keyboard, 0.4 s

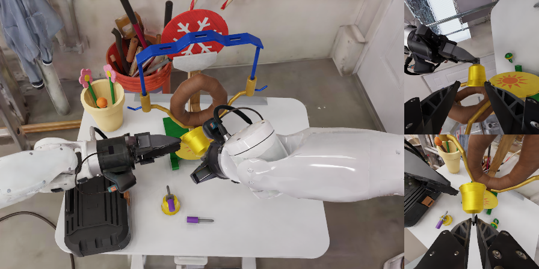R 37 702 413, -26 83 49, 81 -9 58, 5. L -38 683 438, 97 0 24, -7 96 26, 54. Camera 868, 3 83 56, 100 -3 0

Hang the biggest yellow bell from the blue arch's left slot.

R> a1 r3 w1 x5 L> d4 f2 s1
